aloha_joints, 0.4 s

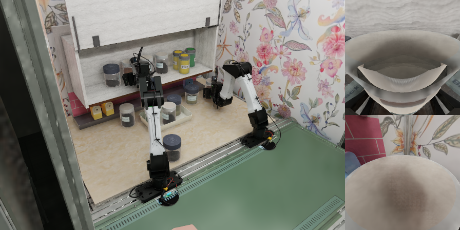R joints -3 130 47 72 27 5, 495 -405 45, 85 -50 -17, -50 -86 -1, 79. L joints -23 127 100 15 -23 -5, 621 110 231, 98 0 -18, 0 -100 0, 91. Camera -668 694 866, 69 -47 -54, -56 -83 0
[-0.397, 2.218, 1.750, 0.258, -0.396, -0.080, 0.99, -0.048, 2.263, 0.821, 1.249, 0.472, 0.092, 0.86]

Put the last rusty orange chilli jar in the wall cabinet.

[-0.445, 1.992, 1.494, 0.304, -0.431, -0.097, 1.00, 0.048, 2.113, 0.616, 1.301, 0.564, 0.124, 0.65]
